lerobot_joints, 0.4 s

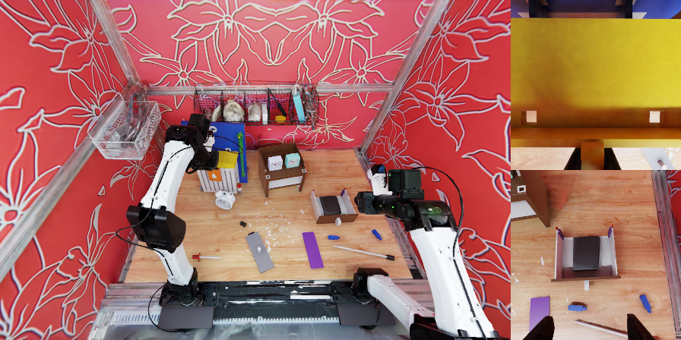R joints -1 51 67 -66 -2 -2, 228 -309 268, 64 0 -77, 0 -100 0, 59. L joints -10 101 115 -82 0 -3, 376 238 279, 36 -7 -93, -12 -99 3, 14. Camera -153 63 862, 66 0 -75, -1 -100 -1
{"right_j1.pos": -1.2, "right_j2.pos": 50.7, "right_j3.pos": 66.7, "right_j4.pos": -65.9, "right_j5.pos": -1.7, "right_j6.pos": -1.7, "right_grip.pos": 64, "left_j1.pos": -10.1, "left_j2.pos": 101.5, "left_j3.pos": 115.0, "left_j4.pos": -82.3, "left_j5.pos": 0.1, "left_j6.pos": -3.3, "left_grip.pos": 15}

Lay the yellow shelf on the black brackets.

{"right_j1.pos": -1.2, "right_j2.pos": 50.7, "right_j3.pos": 66.7, "right_j4.pos": -65.9, "right_j5.pos": -1.7, "right_j6.pos": -1.7, "right_grip.pos": 64, "left_j1.pos": -9.2, "left_j2.pos": 106.3, "left_j3.pos": 119.7, "left_j4.pos": -81.6, "left_j5.pos": -1.3, "left_j6.pos": -2.9, "left_grip.pos": 0}
